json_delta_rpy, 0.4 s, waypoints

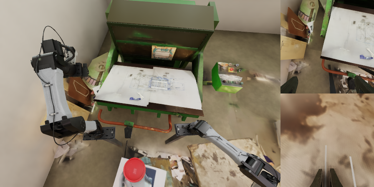R -527 -635 18, -80 -3 -60, -5 100 2, 14. L 277 357 479, 48 0 -88, 1 -100 0, 92. Camera -149 30 1021, 46 -1 -89, -4 -100 -1

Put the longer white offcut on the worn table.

{"right": {"position": {"x": 2.7, "y": 0.6, "z": 18.6}, "rotation": {"roll": -0.2, "pitch": 0.2, "yaw": 0.1}, "grip": 0.33}, "left": {"position": {"x": 0.1, "y": 0.0, "z": 0.2}, "rotation": {"roll": 0.0, "pitch": -0.1, "yaw": 0.0}}}
